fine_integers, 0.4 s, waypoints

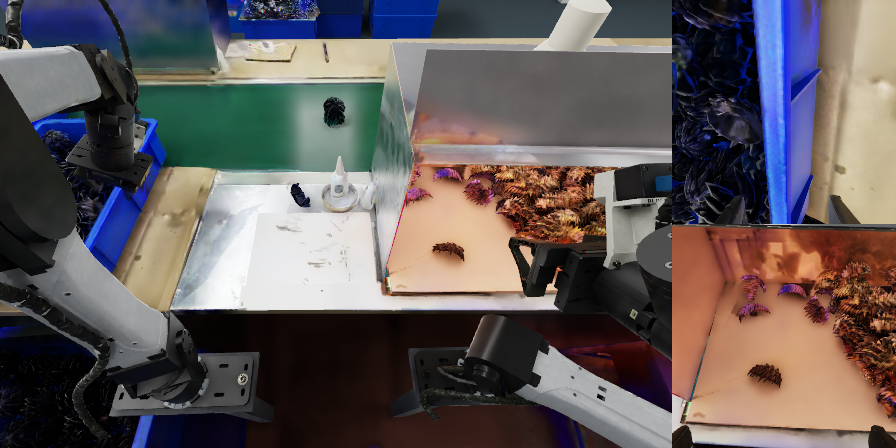R 108 -269 232, 84 4 -54, 3 -100 -1, 93. L 300 393 123, 0 47 -89, -4 -88 -47, 45. Camera -80 8 551, 57 -3 -82, -3 -100 1
10844,-26852,23164,-27314,-375,-14931,9320,29987,39286,12313,-26570,475,103,4463

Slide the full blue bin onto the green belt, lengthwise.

10845,-26852,23165,-27314,-374,-14932,9320,29998,40393,10962,-26559,424,20,4456
